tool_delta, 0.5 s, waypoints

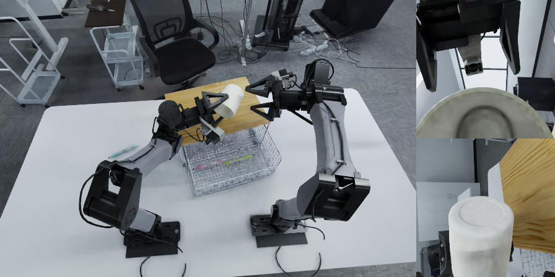R 132 517 461, -89 30 34, 31 95 -2, 91. L 48 539 454, 94 -12 32, 11 99 7, 74. Camera 854, -1 85 52, 100 1 0

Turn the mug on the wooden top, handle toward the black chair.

R500497499502499501501 L501498500501500501481
